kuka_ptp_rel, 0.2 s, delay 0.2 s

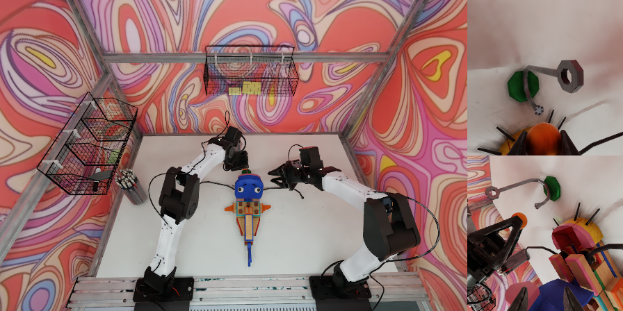R joints 15 96 61 -14 -37 72, 378 -97 138, 34 73 -59, -52 -38 -77, 32. L joints -27 130 112 -46 18 -30, 463 11 93, 23 -47 -85, -7 -88 46, 29. Camera -116 69 891, 63 -1 -78, -1 -100 0

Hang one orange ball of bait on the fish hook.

R: GRIP(31.8)
L: PTP_REL {A1 0.11, A2 -0.09, A3 -0.33, A4 0.30, A5 0.23, A6 0.25}
L: GRIP(25.9)
